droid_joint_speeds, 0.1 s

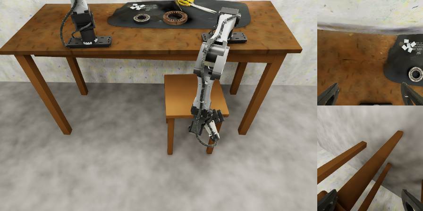R joints 157 183 91 -28 -22 -35, -228 -278 -340, 27 -52 -81, -2 84 -55, 93. L joints 13 77 100 -85 7 10, 273 355 312, 46 -2 -89, 2 -100 3, 93. Camera -881 0 539, 67 0 -75, -2 -100 -2

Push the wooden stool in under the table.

[0.21, 0.02, -0.19, 0.13, -0.08, -0.12, 0.00, 0.00, 0.00, 0.00, 0.00, 0.00, 0.00, 0.00]
